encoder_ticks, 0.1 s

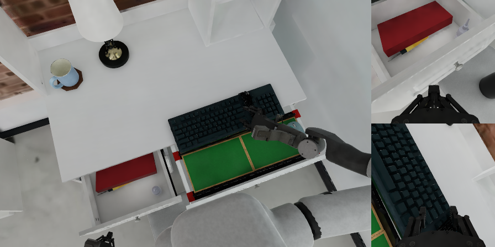R joints 54 101 -102 -124 18 -10 -13, 357 -280 81, 78 45 -44, 62 -44 65, 42. L joints -6 99 102 -112 -37 -46 20, 131 328 -51, 62 -45 -64, -59 -81 1, 0. Camera 105 44 1028, 30 -11 -95, -34 -94 0
2663,3193,891,635,2252,1938,1897,42,1981,3169,3209,774,1629,1526,2272,0

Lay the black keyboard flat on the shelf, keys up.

2641,3194,861,695,2126,1828,1841,41,1981,3169,3209,774,1629,1526,2272,0
